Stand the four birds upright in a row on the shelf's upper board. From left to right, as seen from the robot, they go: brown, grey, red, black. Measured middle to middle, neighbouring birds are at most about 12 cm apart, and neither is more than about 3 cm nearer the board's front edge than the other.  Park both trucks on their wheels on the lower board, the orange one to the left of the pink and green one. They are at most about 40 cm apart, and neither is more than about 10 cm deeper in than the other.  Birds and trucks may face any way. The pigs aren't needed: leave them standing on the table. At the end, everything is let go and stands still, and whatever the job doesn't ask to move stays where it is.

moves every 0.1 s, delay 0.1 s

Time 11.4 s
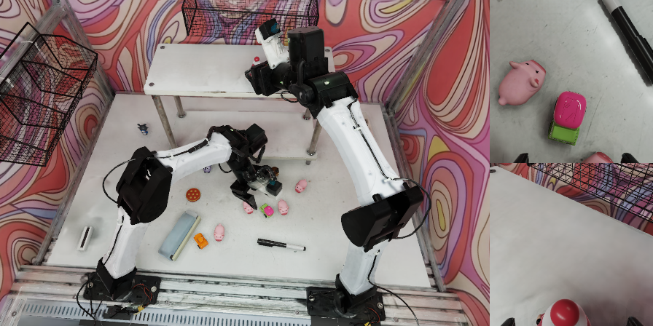C557 R512617395448541575582499557063 L511696344545584470442502419053

R510487485502500500500 L510504499498498494500
R520474469503500501500 L518509497496497489500
R536472452503502501500 L520522492496497490500
R548476443503505501500 L519531487496498494500
R555501448499509499500 L515529488497499497500
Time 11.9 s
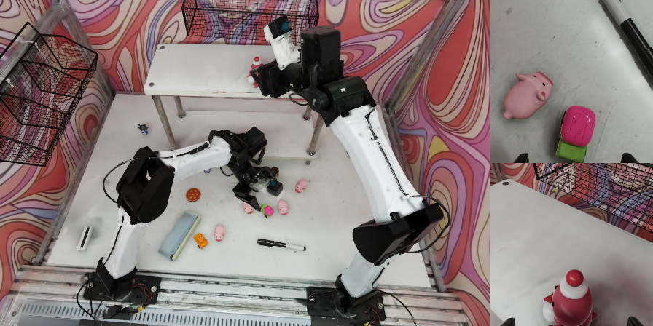C557 R520607381448534578583497556063 L514701343551580468444503417053

R555522457496512498500 L513524488498500499500
R552542467493514497500 L507514492
R551550472492515497500 L503507495
R555553471493516497500 L500504496499499500495
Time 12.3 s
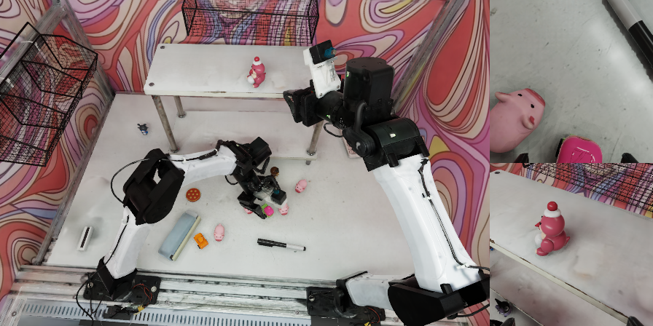C557 R536613364459537583589498545063 L517706340552579467443503418053

R558551468495516497500 L499504495499499501495
R560553467495516497500 L499504495498499501477
R559555468495515498500 L499504495498499501479
R557558471494514497500 L498503495498499501461
